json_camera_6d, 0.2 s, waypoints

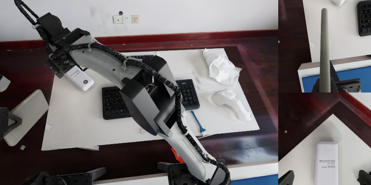R -283 -122 561, -51 -2 86, 62 -70 35, 93. L -318 74 364, 4 13 99, 100 0 -4, 11. Camera 599, 4 -42 -91
{"right": {"position": [-0.283, -0.122, 0.561], "rotation": [-0.591, -0.715, -0.374, 0.621, -0.699, 0.354], "gripper": 0.093}, "left": {"position": [-0.318, 0.074, 0.364], "rotation": [0.001, -0.991, 0.131, 0.999, -0.004, -0.042], "gripper": 0.011}}

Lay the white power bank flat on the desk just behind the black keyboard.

{"right": {"position": [-0.278, -0.103, 0.595], "rotation": [-0.608, -0.729, -0.314, 0.641, -0.684, 0.348], "gripper": 0.094}, "left": {"position": [-0.318, 0.076, 0.367], "rotation": [0.020, -0.990, 0.136, 0.999, 0.013, -0.051], "gripper": 0.000}}
